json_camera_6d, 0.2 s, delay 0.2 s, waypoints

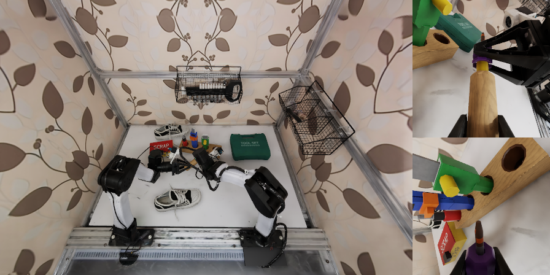R -26 109 931, -19 -21 96, 52 81 28, 27. L -105 158 925, 98 -2 21, 21 22 -95, 30. Camera 912, -1 -63 -77
{"right": {"position": [-0.026, 0.109, 0.931], "rotation": [0.831, -0.554, 0.046, 0.521, 0.806, 0.282], "gripper": 0.027}, "left": {"position": [-0.105, 0.158, 0.925], "rotation": [0.023, -0.975, -0.221, 0.209, 0.220, -0.953], "gripper": 0.030}}

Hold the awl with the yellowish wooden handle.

{"right": {"position": [-0.025, 0.100, 0.926], "rotation": [0.826, -0.563, 0.025, 0.525, 0.785, 0.327], "gripper": 0.000}, "left": {"position": [-0.104, 0.156, 0.922], "rotation": [0.022, -0.970, -0.241, 0.204, 0.240, -0.949], "gripper": 0.000}}
